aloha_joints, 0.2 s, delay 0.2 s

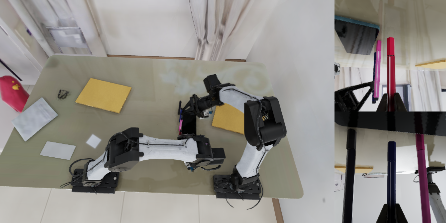R joints 17 107 68 -40 -55 105, 299 -68 107, -14 82 -56, -99 -15 3, 10. L joints -83 126 103 -79 -47 74, 171 -57 118, 71 23 -67, -31 95 -1, 10. Camera -127 -1 869, 49 1 -87, 4 -100 1
[-1.440, 2.194, 1.803, -1.380, -0.814, 1.284, 0.11, 0.304, 1.867, 1.184, -0.694, -0.962, 1.836, 0.11]

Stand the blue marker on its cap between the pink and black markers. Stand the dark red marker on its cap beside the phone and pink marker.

[-1.402, 2.196, 1.758, -1.295, -0.860, 1.341, 0.00, 0.306, 1.852, 1.185, -0.686, -0.967, 1.842, 0.00]
